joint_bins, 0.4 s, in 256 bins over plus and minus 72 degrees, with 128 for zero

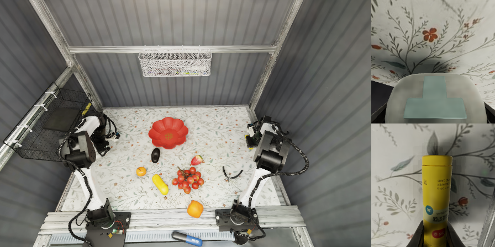R joints -27 120 85 -47 -5 -29, 385 -478 18, 16 1 -99, 5 -100 -1, 25. L joints 12 125 99 -71 -21 61, 368 446 51, -20 33 -92, -78 -63 -6, 92. Camera -129 -63 893, 63 -1 -78, -2 -100 -1

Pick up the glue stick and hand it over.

131 102 104 143 108 94 0 128 86 78 184 149 92 134
